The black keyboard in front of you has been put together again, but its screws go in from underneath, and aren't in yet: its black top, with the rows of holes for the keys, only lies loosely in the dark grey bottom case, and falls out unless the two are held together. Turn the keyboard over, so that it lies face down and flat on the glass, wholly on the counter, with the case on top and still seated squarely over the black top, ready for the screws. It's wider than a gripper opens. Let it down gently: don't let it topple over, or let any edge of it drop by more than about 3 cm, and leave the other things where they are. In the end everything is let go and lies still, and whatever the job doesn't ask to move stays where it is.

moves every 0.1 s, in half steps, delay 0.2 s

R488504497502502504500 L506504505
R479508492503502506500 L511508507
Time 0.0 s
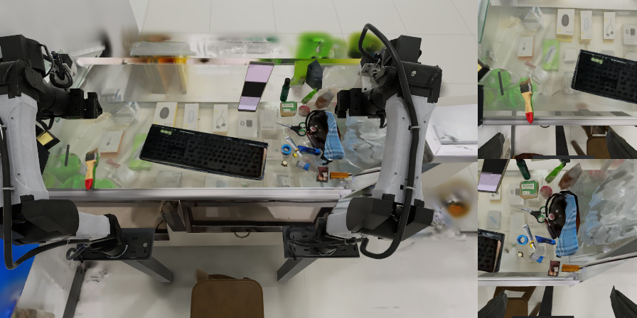C562 R578648369499588547600500502092 L402650368501589546600498503092

R446516482508506517500 L528518519496498500500
R421516472515512526500 L541526528494496499500
R388526458520518538493 L556540542492492501500
R370534452521524548493 L563552549488486501500
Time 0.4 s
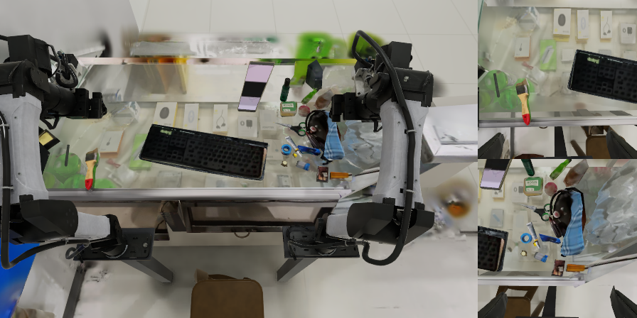C562 R571653367495588548600504503092 L407652371503589545600497500092

R361544445518530554493 L569558551486482501500
R365548446514536558500 L569562553488480503500
R377552449512544558495 L571562554490480503500
R386554456510550557500 L571562554490480503500
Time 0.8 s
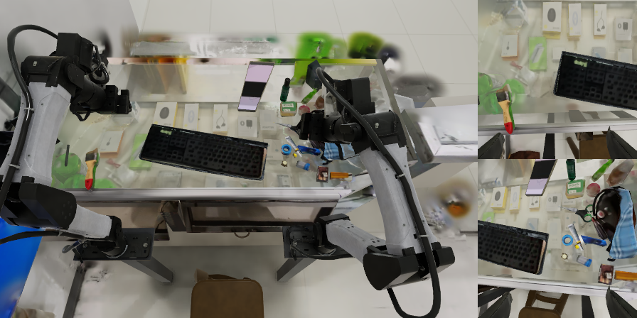C562 R545660358474577559596527506082 L421661379503592539600497500092

R395554461512554558494 L569562553490480503500
R401552468514558560500 L570560558492482503500
R406554474516560560495 L572552562496482502500
R408552478518558558500 L574544564498484502500
